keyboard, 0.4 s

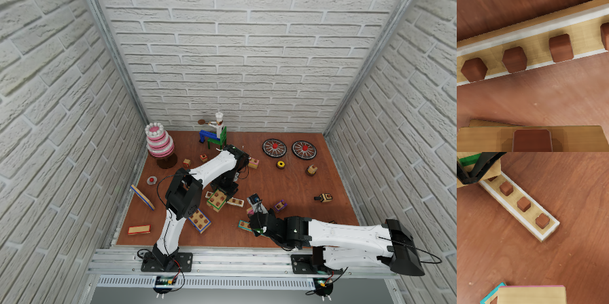R 112 763 273, -35 71 61, 86 -1 50, 30. L -21 793 369, -23 94 -24, 82 5 -57, 63. Camera 889, 1 79 62, 100 -1 0

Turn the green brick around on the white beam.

R> x30 L> d36 r1 w14 i2 q9 l2 x40
